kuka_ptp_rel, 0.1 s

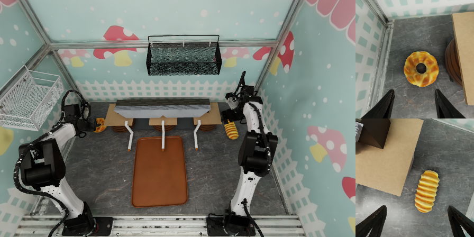R joints -12 120 109 -56 -12 -28, 496 -366 142, 41 12 -90, 32 -95 2, 91. L joints 13 106 73 -14 1 15, 482 417 102, 65 15 -75, 5 -99 -15, 60. Camera -119 -75 894, 63 0 -78, 0 -100 0

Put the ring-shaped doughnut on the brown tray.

R: PTP_REL {A1 -0.98, A2 1.63, A3 1.67, A4 -0.94, A5 -0.37, A6 1.45}
R: GRIP(92.2)
L: PTP_REL {A1 0.87, A2 1.59, A3 1.82, A4 -0.95, A5 0.32, A6 -1.73}
